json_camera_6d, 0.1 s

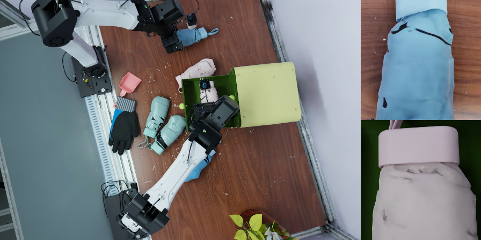R 109 -55 792, 13 -43 89, 97 -14 -21, 52. L -12 -329 878, 42 -5 91, 28 96 -8, 83. Camera 915, -1 -6 -100
{"right": {"position": [0.109, -0.055, 0.792], "rotation": [-0.216, -0.893, -0.396, 0.967, -0.141, -0.211], "gripper": 0.052}, "left": {"position": [-0.012, -0.329, 0.878], "rotation": [0.861, -0.289, -0.417, 0.281, 0.956, -0.082], "gripper": 0.083}}

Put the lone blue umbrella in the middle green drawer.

{"right": {"position": [0.130, -0.062, 0.802], "rotation": [-0.256, -0.877, -0.407, 0.940, -0.127, -0.318], "gripper": 0.011}, "left": {"position": [0.018, -0.338, 0.907], "rotation": [0.839, -0.252, -0.482, 0.256, 0.965, -0.058], "gripper": 0.082}}
